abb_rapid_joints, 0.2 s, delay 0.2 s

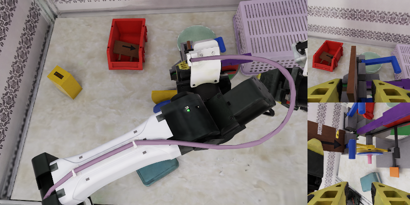R joints 15 68 72 -45 -39 38, 277 -121 306, 39 76 -52, 13 -60 -79, 25. L joints -64 102 105 -57 -65 -52, 317 12 331, 92 20 -34, 20 -98 -1, 32. Camera -2 15 853, 40 14 -91, 6 -99 -13
T_ROB_R: MoveAbsJ [15.0,68.4,71.7,-44.9,-39.3,37.8], vmax, fine, tool0;
T_ROB_R: g_MoveTo 25.3;
T_ROB_L: MoveAbsJ [-64.0,102.4,104.8,-57.3,-64.8,-52.0], vmax, fine, tool0;
T_ROB_L: g_MoveTo 32.1;

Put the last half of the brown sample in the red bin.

T_ROB_R: MoveAbsJ [15.0,68.4,71.7,-44.8,-39.3,37.8], vmax, fine, tool0;
T_ROB_R: g_MoveTo 26.1;
T_ROB_L: MoveAbsJ [-61.8,101.1,101.9,-52.9,-63.2,-48.7], vmax, fine, tool0;
T_ROB_L: g_MoveTo 32.0;
